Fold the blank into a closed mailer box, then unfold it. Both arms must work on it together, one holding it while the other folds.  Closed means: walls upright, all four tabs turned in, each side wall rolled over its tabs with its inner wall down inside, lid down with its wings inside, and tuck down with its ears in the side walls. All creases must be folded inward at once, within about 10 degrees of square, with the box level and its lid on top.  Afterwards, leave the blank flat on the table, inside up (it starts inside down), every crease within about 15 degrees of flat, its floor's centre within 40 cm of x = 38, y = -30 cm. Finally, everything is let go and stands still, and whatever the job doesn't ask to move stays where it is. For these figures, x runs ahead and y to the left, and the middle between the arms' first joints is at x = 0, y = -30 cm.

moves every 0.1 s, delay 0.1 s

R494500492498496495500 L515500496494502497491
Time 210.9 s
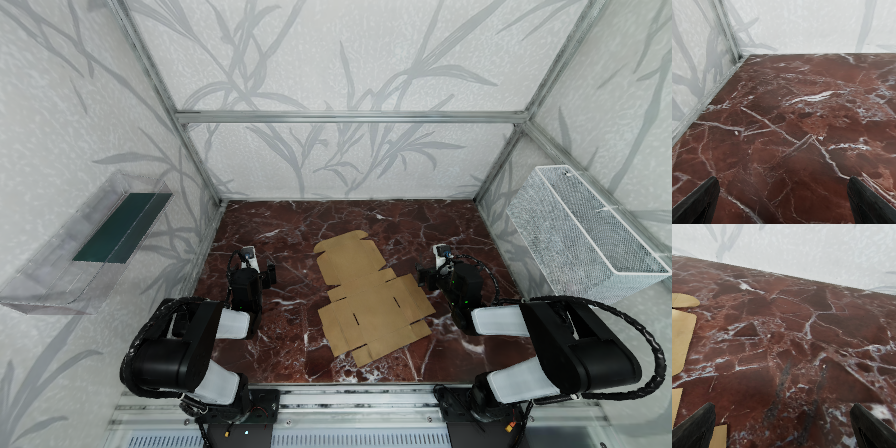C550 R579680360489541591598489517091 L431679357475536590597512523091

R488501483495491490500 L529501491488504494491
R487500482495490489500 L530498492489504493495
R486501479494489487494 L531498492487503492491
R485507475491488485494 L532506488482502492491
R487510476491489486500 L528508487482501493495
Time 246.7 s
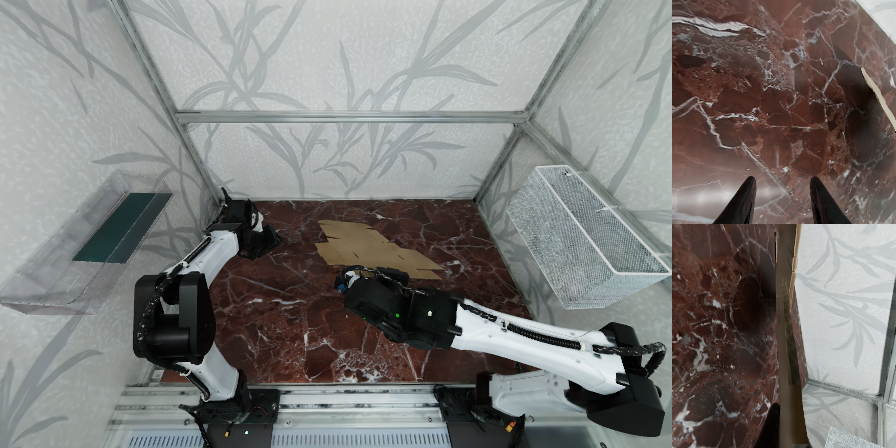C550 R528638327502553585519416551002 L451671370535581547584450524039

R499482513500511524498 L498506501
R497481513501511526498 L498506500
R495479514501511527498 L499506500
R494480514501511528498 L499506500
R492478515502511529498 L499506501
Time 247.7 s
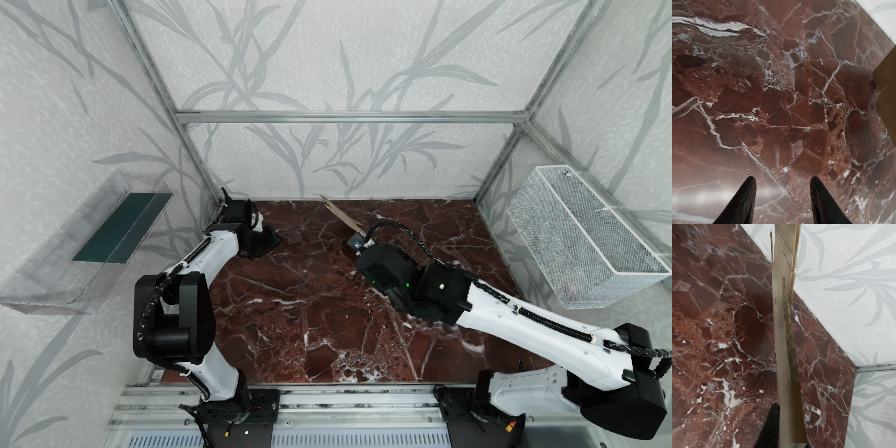C550 R528632336496558581568442545002 L451671370535581547584450524039

R492485508500509531498 L499506500
R493485507500509531498 L498506501
R494485507501509531498 L498506501
R495485506501508531498 L498506500
R496484506501508531498 L499506501
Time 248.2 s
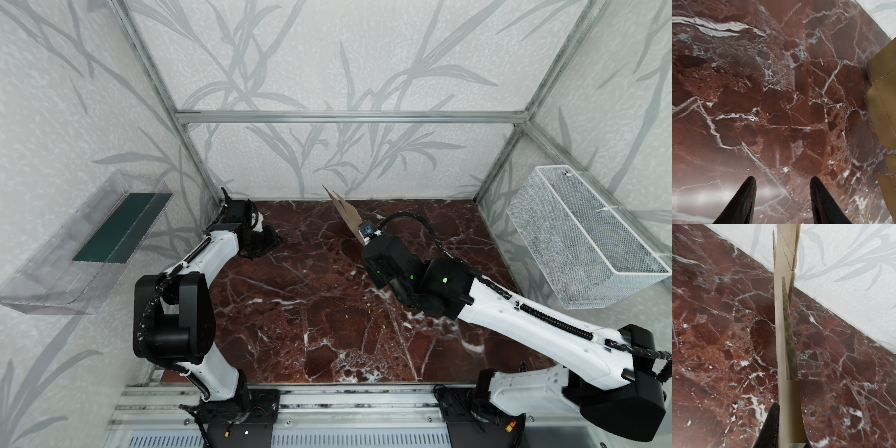C550 R527633338488560579585466539002 L451671370535581547584450524039

R495483506501508532498 L499506501
R494482506501509532498 L499506500
R494484505500508532498 L498506500
R495484505500508532498 L498506501
R496485504499508531498 L498506501
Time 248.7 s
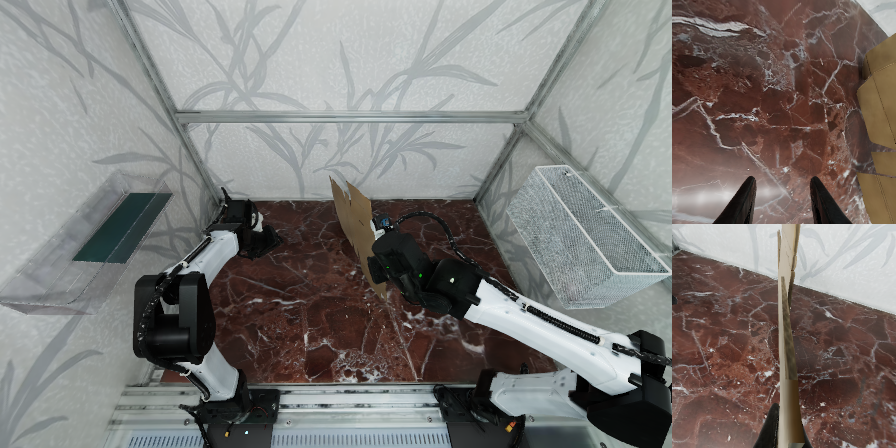C550 R526633339479559578595494531002 L451671370535581547584450524039

R495486504499508531498 L499506500
R495487504499507531498 L499506500
R495488503498507530498 L499506501
R496489503498507530498 L498506501
R495490502497506530498 L498506501
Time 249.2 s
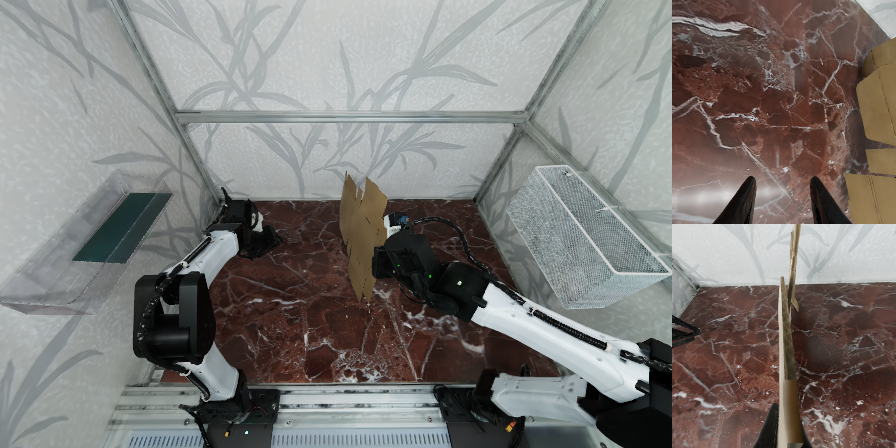C550 R526634341469556577595524521002 L451671370535581547584450524039

R495492501497506529498 L499506500
R494492500496505529498 L499506500
R493499498495505529498 L499506500
R494506495494505530498 L498506501
R494512493493504530498 L498506501
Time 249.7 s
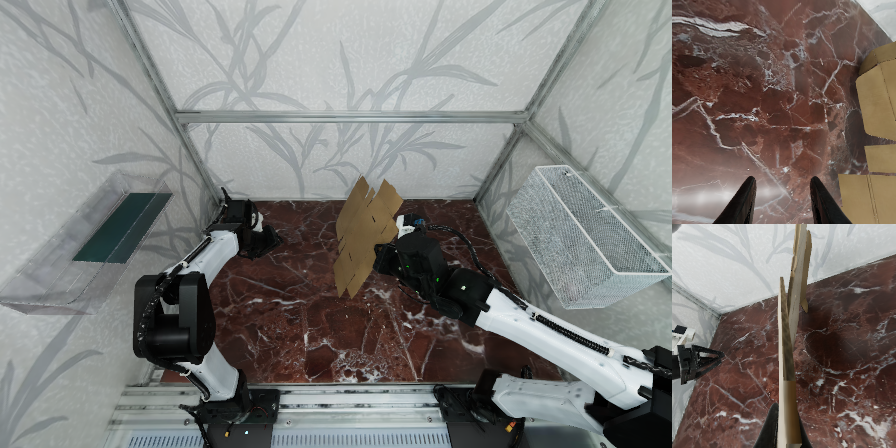C550 R527635342463549579586551509002 L451671370535581547584451524039

R493513492492503530498 L498506500
R493509494493504530498 L499506500
R493503496495505531498 L499506500
R495499497496506532498 L499506500
R496496499497507533498 L499506499
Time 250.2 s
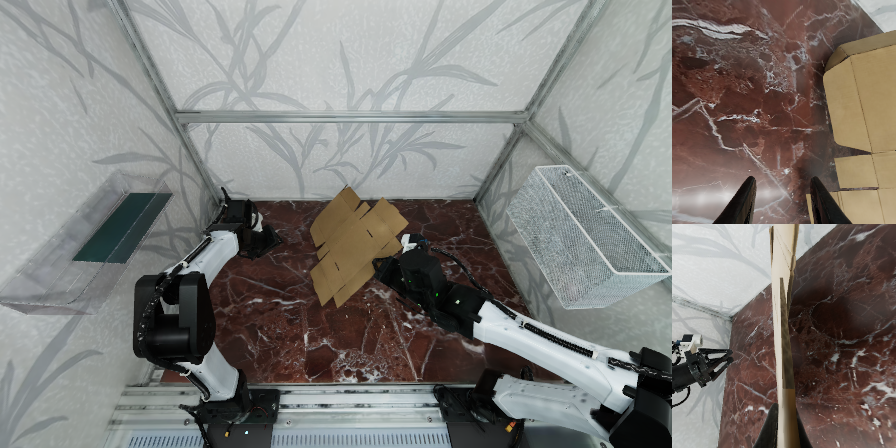C550 R526648339455550574569572493002 L451671370534581547584451524039

R497502496496508531498 L499506499
R498509493494509529498 L499506499
R497500495497506523498 L499506500
R498502494496507522498 L499505500
R496505493496507523498 L499504500
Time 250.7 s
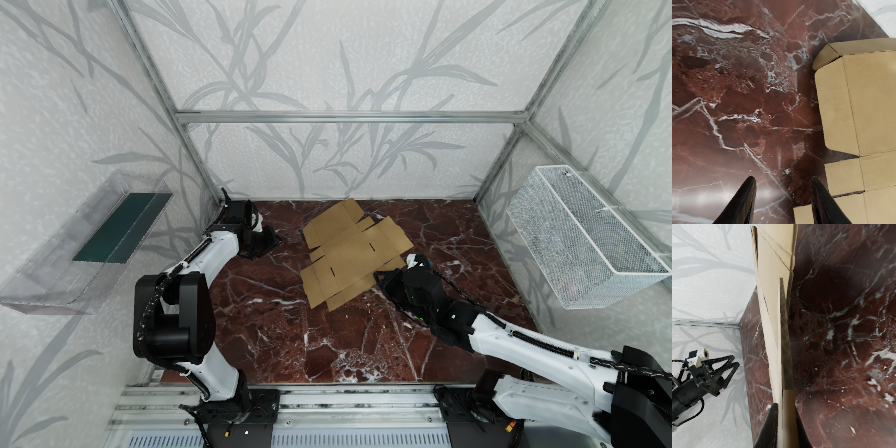C550 R528659336451548573548585476002 L450672370534581547584451525039

R497503494498505519498 L500504500
R497509492496506519498 L500504500
R496512492495507521498 L499504500
R496508494496505518498 L499504500
R498505493492505512498 L499504500
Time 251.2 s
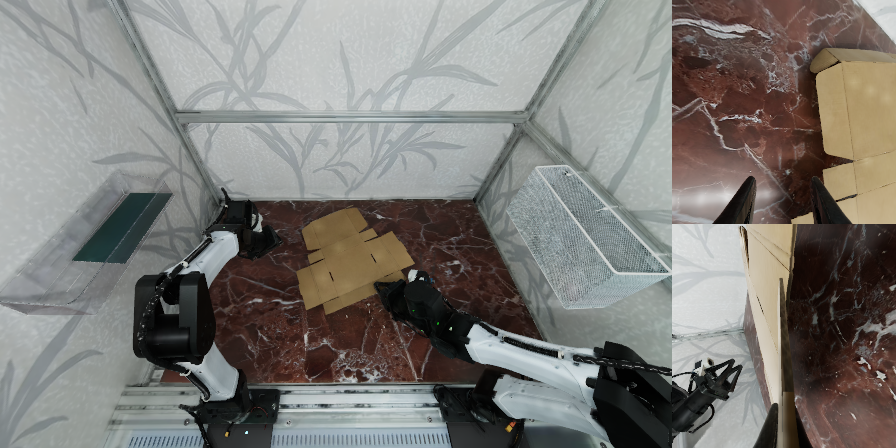C550 R529669331449548571531587462002 L450672370533581547584451525039

R497497492490504509498 L500504500
R499501488485504506498 L500504500
R500505484482504504498 L500504500
R501508482480504503498 L500503500
R502511480479504502498 L500503499
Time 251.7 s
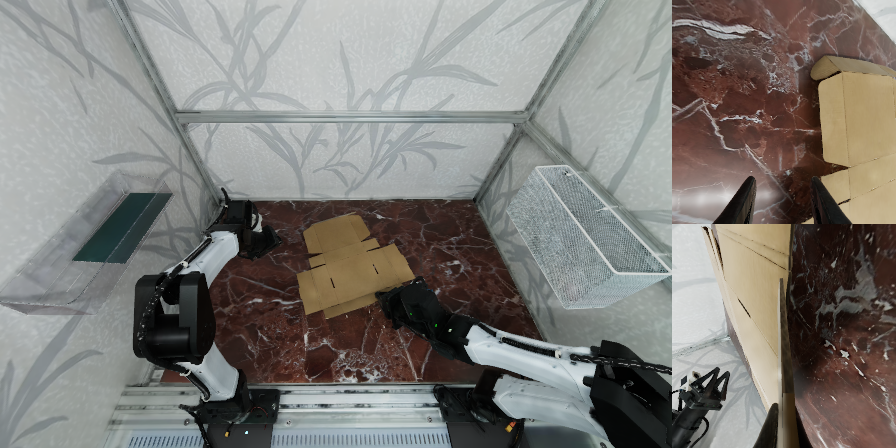C550 R530675327450559563524579444002 L450672370533581548584451525039

R501507486477503499498 L500504499
R500502491476502497498 L500504499
R498499496476501496498 L500503500
R501502496474501494498 L500502500
R504506493474500493498 L509510503501500497500
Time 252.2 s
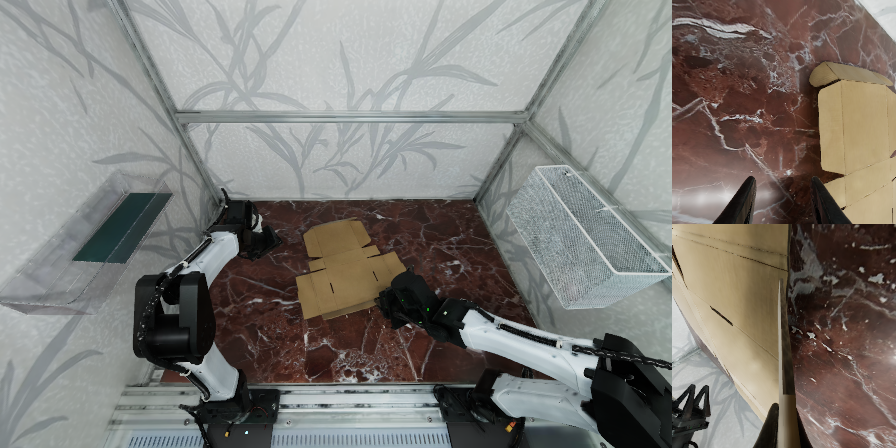C550 R529678324454577545524559423002 L450672370533582547584451525039

R504505492477500493498 L517517505502500494500
R505504491480500494498 L522521506502500493500
R504502491484500495498 L524520508502500492500
R504501493486500496498 L521518510502500492500
R503500494489500497498 L517518508501500493500
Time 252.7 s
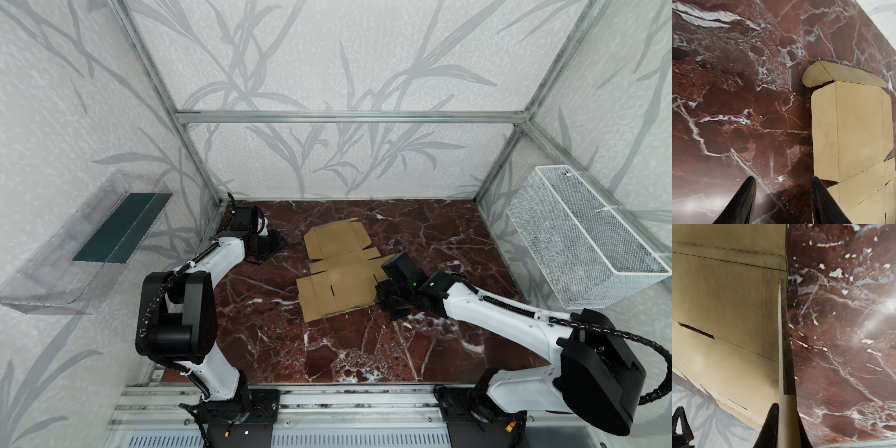C550 R530680323461589523527535410002 L455676371537578550581447524039

R503499496491500498498 L514517506500500494500
R502498497493500498498 L513516505500501495500
R502498498494500498498 L513515504499501495500
R501498499495500498498 L513516503499501496500
R502498499496500499498 L512517502498501496500
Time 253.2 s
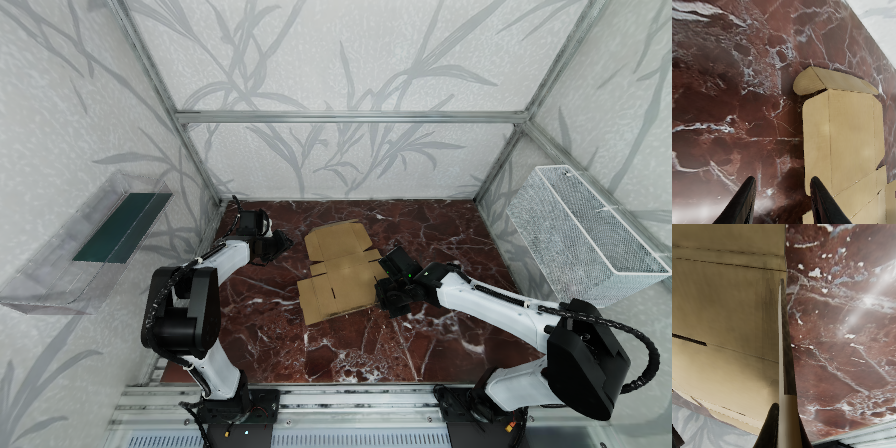C550 R530680322464592513528524407002 L459679373540575553578442524039

R502498499489500497498 L510515501498501497500
R501498500483500495498 L507514500498501497500
R501498500486499495498 L506512499498501498500
R504499495491499497498 L505512498498502498500
R506499490495498498498 L505512498497502498500
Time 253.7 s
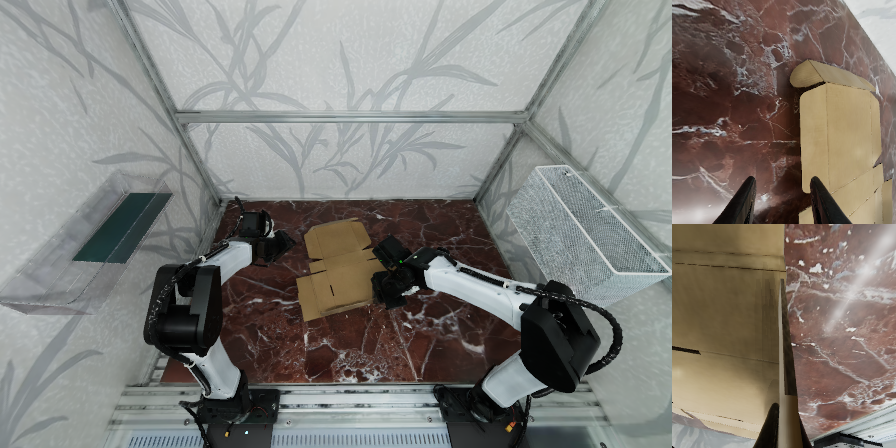C550 R529680324467595501528511405002 L460680374541574553577440523039

R505498493497499499498 L505512498497502498500
R503497496 L505512498497501499500
R503497498 L504513498497501499500
R503497499 L504513498497501499500
R503497499 L504513498497501499500
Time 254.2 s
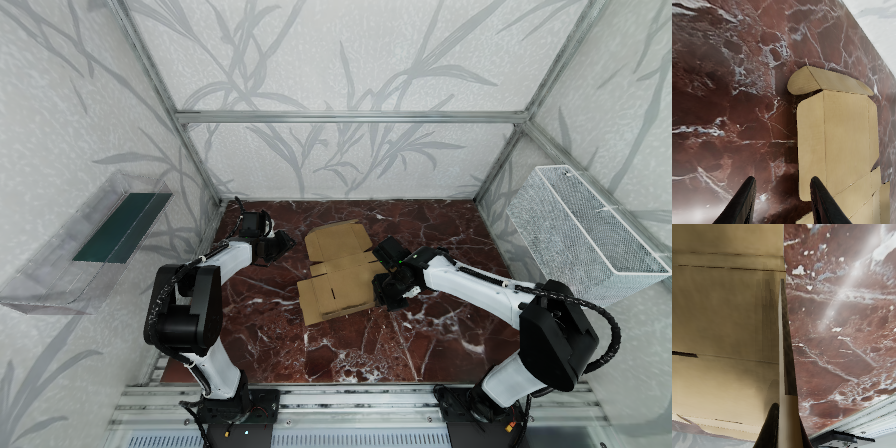C550 R530681322468595497528507404002 L461679374542574553576440523039

R503497499 L504513498497501499500
R502497499 L504512498497501499500
R503497499 L504511498
R503497499 L503507498
R502497499 L503503499
R502497499 L502503499
